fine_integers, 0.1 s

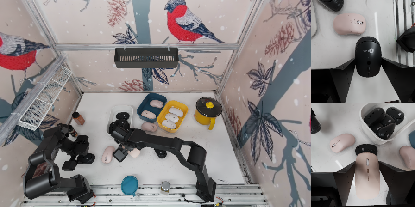R 219 104 99, 31 31 -90, 77 -63 4, 51. L 168 345 70, -6 -26 -96, -99 9 4, 55. Camera -135 -55 878, 65 0 -76, -1 -100 0
21873,10357,9862,-26338,-12593,-6351,5112,16768,34509,7031,19671,-21507,2213,5477

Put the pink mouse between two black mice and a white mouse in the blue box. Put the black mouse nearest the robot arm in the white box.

27849,8272,11800,-25491,-13165,-7074,4070,21080,31744,11108,22507,-19352,1528,4394
